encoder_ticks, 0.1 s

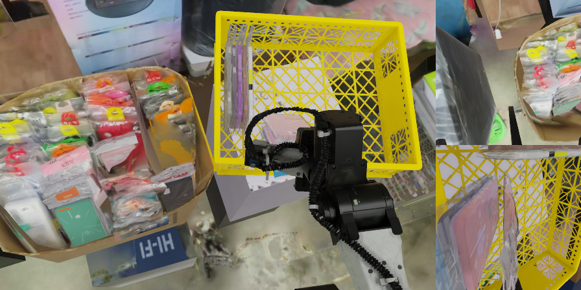R joints 5 61 52 -45 5 -84, 287 -298 175, 60 -3 -80, 80 -4 60, 1. L joints 14 78 97 -84 7 11, 278 355 290, 44 -3 -90, 1 -100 3, 94. Camera 57 -84 911, 30 -8 -95, -4 -100 7
2108,2738,2645,1539,2103,1098,1,2203,2938,3156,1091,2130,2174,94

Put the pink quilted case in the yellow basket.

2113,2714,2610,1558,2106,1103,0,2203,2938,3156,1091,2130,2174,94
